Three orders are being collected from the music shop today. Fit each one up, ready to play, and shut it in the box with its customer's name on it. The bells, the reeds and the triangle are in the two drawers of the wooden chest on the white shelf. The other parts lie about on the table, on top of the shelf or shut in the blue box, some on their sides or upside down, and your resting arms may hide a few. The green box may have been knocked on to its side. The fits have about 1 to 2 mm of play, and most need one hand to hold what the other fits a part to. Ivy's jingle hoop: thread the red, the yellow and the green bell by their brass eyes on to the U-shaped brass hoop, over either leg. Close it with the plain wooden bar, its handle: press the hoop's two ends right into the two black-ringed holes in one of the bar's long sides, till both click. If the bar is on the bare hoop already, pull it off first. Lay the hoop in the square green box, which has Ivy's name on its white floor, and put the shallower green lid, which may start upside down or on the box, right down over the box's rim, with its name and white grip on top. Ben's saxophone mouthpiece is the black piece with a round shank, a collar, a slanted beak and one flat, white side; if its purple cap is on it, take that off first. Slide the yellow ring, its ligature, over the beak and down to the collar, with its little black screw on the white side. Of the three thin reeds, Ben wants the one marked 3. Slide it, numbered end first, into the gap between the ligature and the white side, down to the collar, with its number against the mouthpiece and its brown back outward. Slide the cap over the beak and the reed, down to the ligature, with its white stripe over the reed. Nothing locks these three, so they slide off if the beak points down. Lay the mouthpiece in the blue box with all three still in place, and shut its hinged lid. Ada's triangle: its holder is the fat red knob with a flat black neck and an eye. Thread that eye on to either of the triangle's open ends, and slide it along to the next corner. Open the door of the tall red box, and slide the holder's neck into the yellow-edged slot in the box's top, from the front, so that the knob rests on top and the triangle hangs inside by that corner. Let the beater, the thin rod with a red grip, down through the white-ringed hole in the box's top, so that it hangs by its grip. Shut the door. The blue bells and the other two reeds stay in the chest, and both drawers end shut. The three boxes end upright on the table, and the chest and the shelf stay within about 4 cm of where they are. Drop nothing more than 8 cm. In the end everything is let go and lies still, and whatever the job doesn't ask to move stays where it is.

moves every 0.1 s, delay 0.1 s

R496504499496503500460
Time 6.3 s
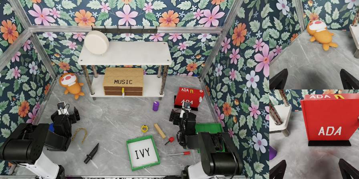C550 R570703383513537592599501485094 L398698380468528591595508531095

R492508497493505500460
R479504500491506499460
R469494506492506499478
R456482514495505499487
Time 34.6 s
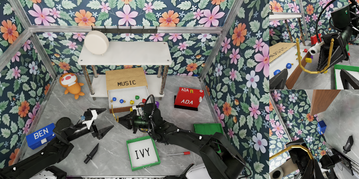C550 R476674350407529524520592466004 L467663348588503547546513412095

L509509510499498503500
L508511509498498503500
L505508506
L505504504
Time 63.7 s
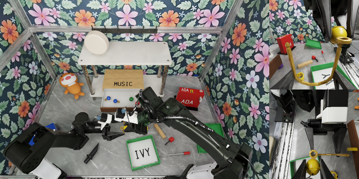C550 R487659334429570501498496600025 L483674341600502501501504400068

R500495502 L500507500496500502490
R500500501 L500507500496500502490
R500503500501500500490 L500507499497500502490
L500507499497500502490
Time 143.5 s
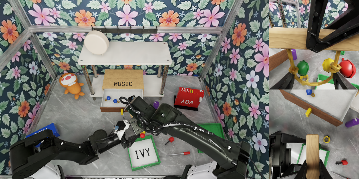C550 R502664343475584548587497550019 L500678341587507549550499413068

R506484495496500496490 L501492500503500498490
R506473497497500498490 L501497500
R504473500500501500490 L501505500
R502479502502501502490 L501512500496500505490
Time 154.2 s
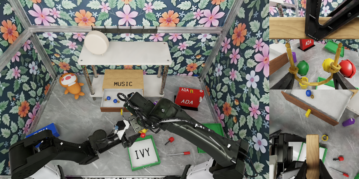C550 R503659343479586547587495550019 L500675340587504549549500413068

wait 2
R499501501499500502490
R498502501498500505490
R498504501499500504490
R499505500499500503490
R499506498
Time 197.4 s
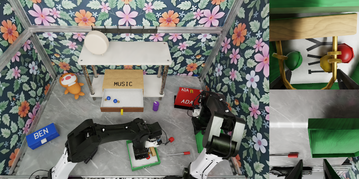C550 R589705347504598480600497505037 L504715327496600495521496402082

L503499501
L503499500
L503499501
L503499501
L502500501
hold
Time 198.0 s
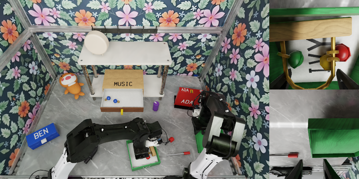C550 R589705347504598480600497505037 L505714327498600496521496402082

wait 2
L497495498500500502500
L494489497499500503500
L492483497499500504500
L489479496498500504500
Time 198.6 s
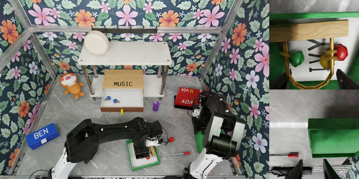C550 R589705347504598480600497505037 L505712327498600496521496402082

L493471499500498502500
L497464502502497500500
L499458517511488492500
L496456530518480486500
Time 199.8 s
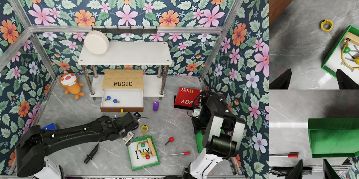C550 R589705347504598480600497505037 L486690346520586547577516439082

L466477546529463477500
L464476545529463477500
L464477542529465478500
L463478539528466479500
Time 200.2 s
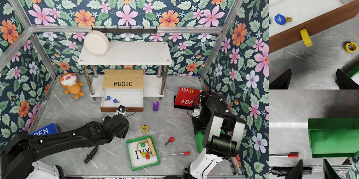C550 R589705347504598480600497505037 L477688355515571569593512467082

L468482533524471483500
L471486527520475486500
L479491518514483491500
L483498512509488495500
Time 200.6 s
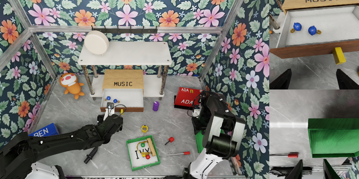C550 R589705347504598480600497505037 L468686363505556583600503492082

L488500507506492498500
L491500505505494499500
L492501504504495500500
L493501503503496500500
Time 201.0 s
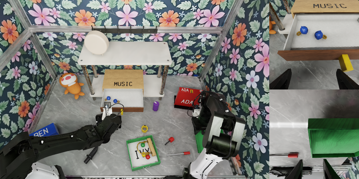C550 R589705347504598480600497505037 L467685365502552585600500498082

L493502503503496501500
L493502503503496501500
L494502502503497501500
L496502502
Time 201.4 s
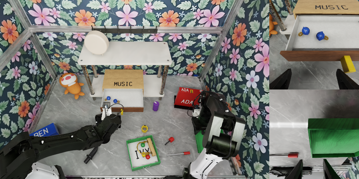C550 R589705347504598480600497505037 L466685365501551586600500500082

L498501501
hold
hold
L501502500
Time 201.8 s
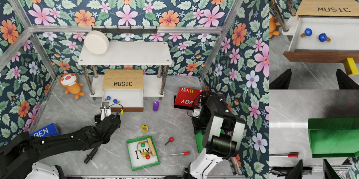C550 R589705347504598480600497505037 L465685366499549587600499501082

L501502500
hold
hold
hold
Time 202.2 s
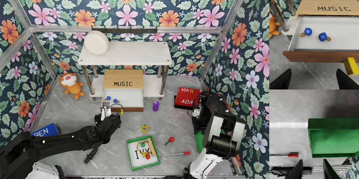C550 R589705347504598480600497505037 L465686366499549587600500501082

L502500506499502500491
L504499513500503500491
L504498518500503499482
L507496521500504498482
L509492525501505497482
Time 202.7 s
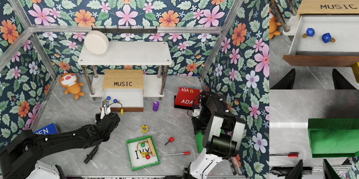C550 R589705347504598480600497505037 L463688369497550586600502502063

L512490530501505497482
L511489539502505497482
L510489547502504497482
L508489551502504497482
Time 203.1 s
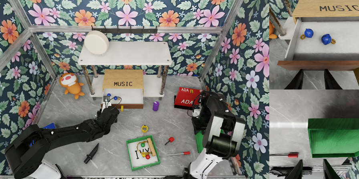C550 R589705347504598480600497505037 L463688378498552586600502501036

L508489552502503498482
L507488550503503498484
L507488549503503497487
L505488541503502497490
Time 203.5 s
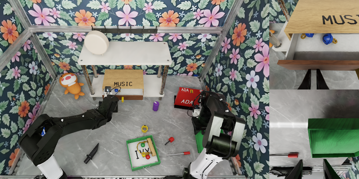C550 R589705347504598480600497505037 L463689394497553585600503502009

L505487534503502497495
L506487526503502497500
L507487522503502497500
L507487520503502497500
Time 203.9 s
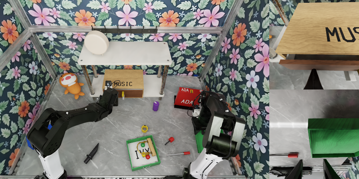C550 R589705347504598480600497505037 L462689403497553585600502502000

L506487520504502497500
L506487520503502497500
L506487520503502497500
L507487520504502496500
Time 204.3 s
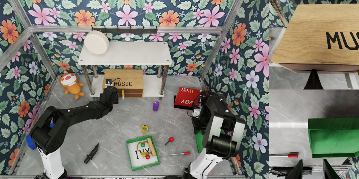C550 R589705347504598480600497505037 L462689406496553585600503503000

L506487517505502496500
L506486514505502496500
L506486513505502495500
L506486513505502495500
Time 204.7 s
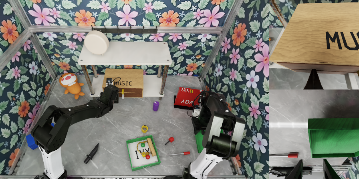C550 R589705347504598480600497505037 L462689407496553584600504502000

L506486513505502495500
L506486513505502495500
L506486513505502495500
R500500500500500500490 L508488503504502494540
R501500500500500500490 L510490494503503494540
R501500500500500500494 L516494474495509489530
L522498455488516484505
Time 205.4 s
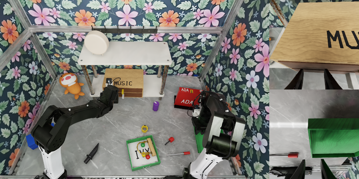C550 R589705347504598480600497505028 L462690407496554584600504502040

L524487446479523476500
L525476446474528470500
L523470450471530467500
L517471450470530467500
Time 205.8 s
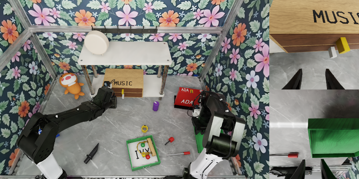C550 R589705347504598480600497505028 L465687394522566571597483485044

L518470450470530467500
L520464448471530466500
L519458448472530465500
L517454447472530465500
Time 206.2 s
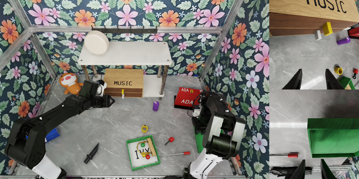C550 R589705346504598480600497505028 L464682384555572543584451476044

L514453446473530465500
L512454445473531465500
L510460444471530465500
L508462444470529465500
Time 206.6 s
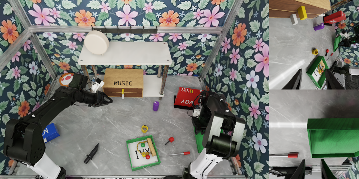C550 R589705347504598480600497505028 L463670376580558512559424474044

L509462457471524467500
L510460472473520468500
L518469498481512477500
L525479518488506485500
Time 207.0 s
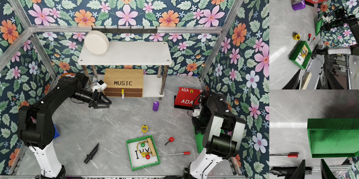C550 R589705347504598480600497505028 L465666371591537481535408484044

L523482517493502490500
L521481512496502492500
L514483502495501492500
L509484499494501493500
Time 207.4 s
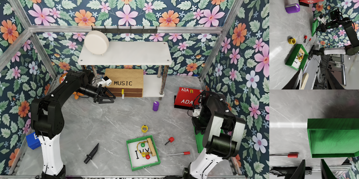C550 R589705347504598480600497505028 L469665377591533477530406484044

L507486496494501493500
L506486496494501493500
L506487494493501493500
L506486493493501493500
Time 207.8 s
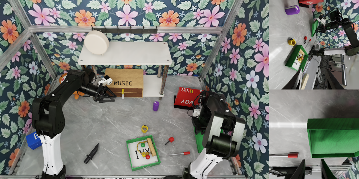C550 R589705347504598480600497505028 L470664378592533477530406484044

L505488494495501493500
L504490495496500494500
L502493498498500496500
L501496499
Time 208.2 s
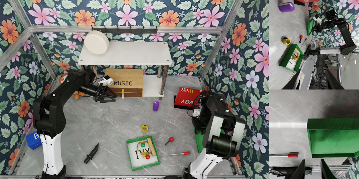C550 R589705347504598480600497505028 L471662377593527475525404488044

hold
hold
hold
hold
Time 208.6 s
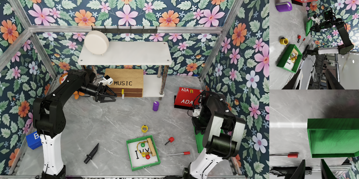C550 R589705347504598480600497505028 L471661377593525475523403489044

R499509502502499500500
R499516503504499499500
R499517502504499499500
R498518497
R498516497
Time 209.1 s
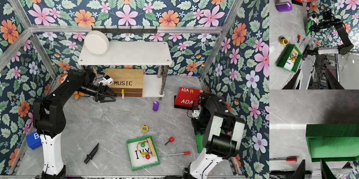C550 R589708347504598482600496505028 L471661377593525475523403489044

R498516495
R499513495500499500500
R498511494
R498509493499500501500
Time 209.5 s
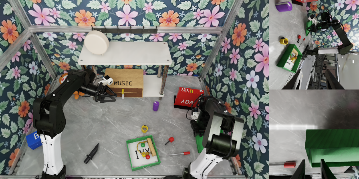C550 R589712347505598483600496505028 L471661377593525475523403489044

R497510490497500501500
R497510489497500501500
R497510490497500501500
R497508491497500501500
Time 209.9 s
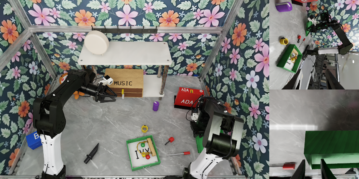C550 R589714345504598482600496505028 L471661377593525475523403489044

R498506493
R498505494
R498504494
R497504494
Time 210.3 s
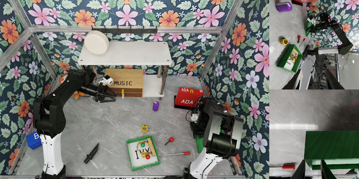C550 R589715345504598481600497505028 L471661377593525475523403489044

R498504494
R498502496
R499501498
hold
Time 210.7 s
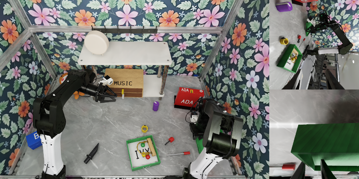C550 R588716343504598480600497505028 L471661377593526475524403489044

hold
hold
R500500500500500500491
R500500501500500500491
R500500501500500500484
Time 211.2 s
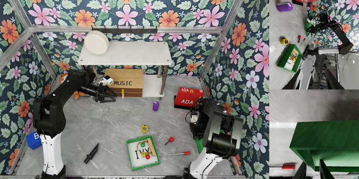C550 R588716343504598480600497505022 L471661377593526475524403489044

R500500500500500500486
R500500500500500500489
R500500500500500500495
hold
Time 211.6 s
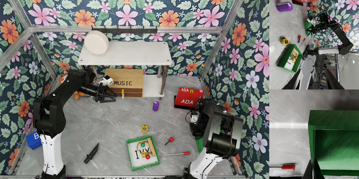C550 R588716343504598480600497506003 L471661377593526475524403489044

hold
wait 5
R497490495498500501497 L499501496502500500506
R495481490495500503497 L499502493504499499506
R488467494500498505497 L502503485503498499500
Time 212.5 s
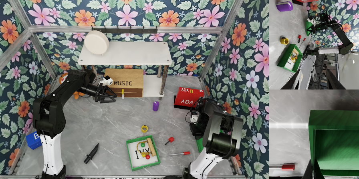C550 R588715343504598479600497506003 L471662376593526475524403489048

R482455501505497507497 L505502482503498499500
R465449513520492511497 L521499498503498499500
R449449521531487514497 L535498518503498499500
R435452519536483517497 L540501525503499499500
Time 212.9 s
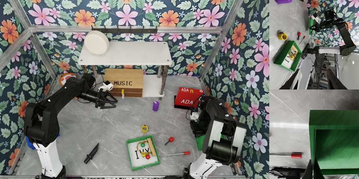C550 R583705344498599488600503509003 L474663370593526476524403490049

R429458515536482518497 L537505523
R430461516536482519497 L527510516500499500500
R430460519537481520497 L519514510
R430458522538480521497 L510517507497499501500
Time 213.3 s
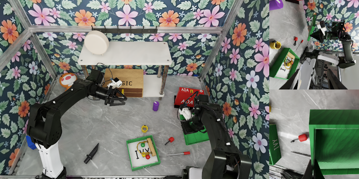C550 R563693346483597519595511531003 L485661372593526475523404487049

R429456524539478522497 L505516505
R428455523539476523497 L503510507
R427453523540475524497 L502510507
R428452521540473526497 L502509507
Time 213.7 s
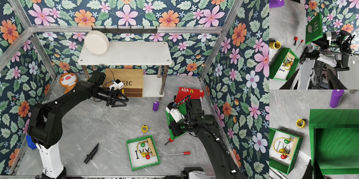C550 R542686349459582540582514556003 L486663372593526475524403489049

R428449520541471527497 L502508507
R429448518541470527497 L502509506
R429445515542468528497 L502509506
R433447512541469527497 L501509506
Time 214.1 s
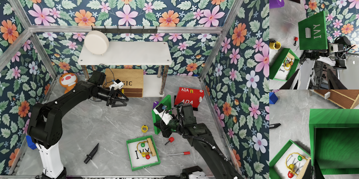C550 R522682351433559544561511578003 L486663372594525475523403489049

R436450509539470526497 L501508504
R445457506533474523497 L501505503
R453461503528477520497
R467467502521484515497
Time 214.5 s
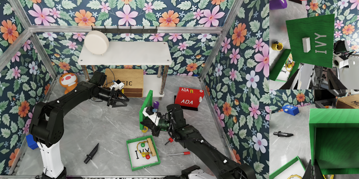C550 R504680353412536533536501593003 L487666373593526476524403490049

R476474500515488512497
R484475499512492509497
R489476499511494508497
R491474500511495507497
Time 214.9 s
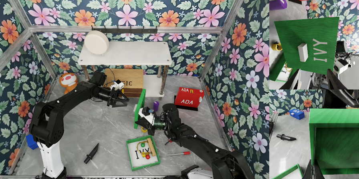C550 R499680353409531529530499595003 L487666373593526476524403489049

R492474500510496507497
R492475500510496507497
R492475500510496507497
R493477500509496506497
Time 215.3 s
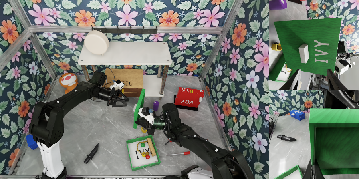C550 R499679353409529528529498596003 L487666373593526476524403489049

R495480501508497505497
R497484502507499504497
R498487502505500503497
R499491502503500502497
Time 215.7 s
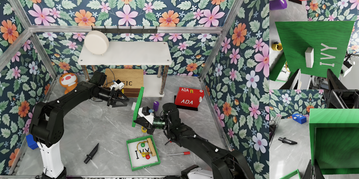C550 R497675353407524527526494596003 L487666373593526476524403489049

R500495501
R500499502
R501499502
R501500502
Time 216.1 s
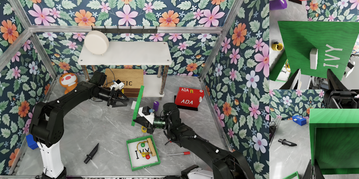C550 R497674353406522527526492596003 L487666373593526476524403489049

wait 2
L504493504502501495500
L508487509504501490500
L511488507503501486500
L513492500501502484500
L515498493499502488500
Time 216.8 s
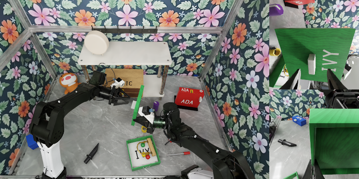C550 R497673353406522527526492596003 L489666376595520477518402489049

L516492492501502490500
L515487493503502493500
L511491494503502495500
L506495495502501497500
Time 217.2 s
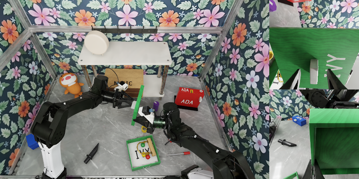C550 R497673353406522527526492596003 L494667374596513476511401493049

L503500495
L503505494500501499500
L504506493
L505507492500502500500
